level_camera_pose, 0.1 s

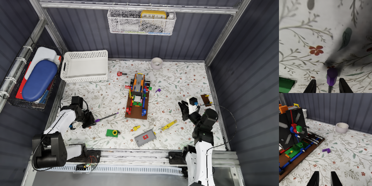R 255 780 366, -46 25 85, 88 1 47, 19. L -281 947 308, 30 95 9, -40 4 92, 34. Camera 981, 1 88 48, 100 -2 0
R564695341454525585588501547019 L430737327530595509460504592034

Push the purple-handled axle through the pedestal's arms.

R564695341454525585588501547017 L430738329530595512460501592034
